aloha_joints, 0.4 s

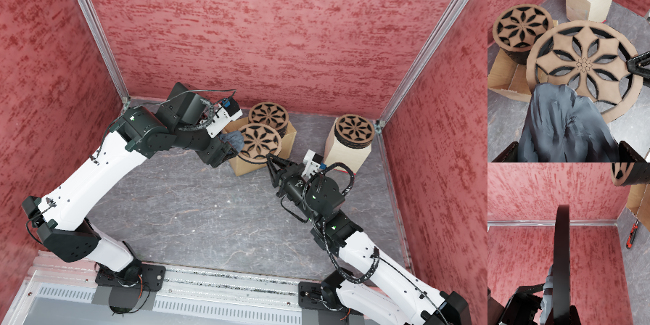R joints 41 52 35 18 0 91, 266 -76 310, 76 65 1, 0 1 -100, 9. L joints -41 85 106 -66 7 6, 270 43 351, 46 -54 -71, -76 -65 0, 74. Camera -159 -31 904, 56 3 -83, 10 -99 3
[-0.714, 1.477, 1.846, -1.151, 0.117, 0.104, 0.77, 0.712, 0.903, 0.606, 0.306, 0.006, 1.580, 0.10]

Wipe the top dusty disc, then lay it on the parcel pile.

[-0.749, 1.608, 1.806, -0.961, 0.088, 0.076, 0.34, 0.714, 0.904, 0.599, 0.319, 0.016, 1.576, 0.00]
